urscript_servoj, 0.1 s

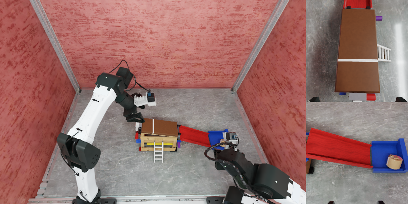R joints 54 34 47 -66 39 40, 173 -246 224, 78 1 -63, 1 -100 1, 43. L joints -21 109 122 -89 32 65, 329 87 277, 0 -56 -83, -100 0 0, 74. Camera -101 51 885, 63 -2 -77, -1 -100 1
servoj([0.9427, 0.5967, 0.8237, -1.1578, 0.6763, 0.6990]) # right
rq_move(140) # right
servoj([-0.3612, 1.9039, 2.1313, -1.5537, 0.5532, 1.1412]) # left
rq_move(56) # left

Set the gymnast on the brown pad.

halt
